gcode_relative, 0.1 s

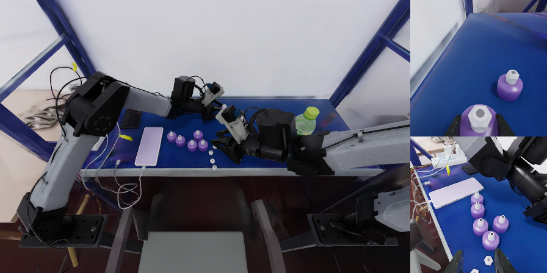R 222 -31 135, 48 78 -40, 85 -53 0, 32. L 433 -68 51, 15 -94 -32, -99 -15 -2, 32. Camera -83 4 550, 60 0 -80, 0 -100 -1

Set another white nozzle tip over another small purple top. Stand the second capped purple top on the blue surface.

T1 G91 G1 X0.0 Y-0.8 Z-0.5 A0.0 B0.0 C0.0 S32.5
T2 G91 G1 X0.5 Y-0.6 Z-2.6 A0.0 B0.0 C0.0 S27.3
